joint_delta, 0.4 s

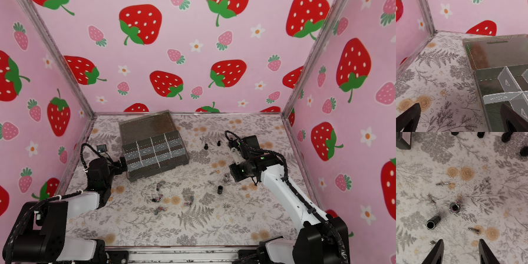R joints 16 76 59 -48 -3 -8, 296 -216 142, 39 17 -91, 40 -92 0, 44. L joints -1 83 24 35 -13 -4, 383 332 105, 90 20 -39, 21 -98 -2, 95. Camera -106 -53 892, 63 -1 -78, -1 -100 0

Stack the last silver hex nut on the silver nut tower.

R428380343655404411501
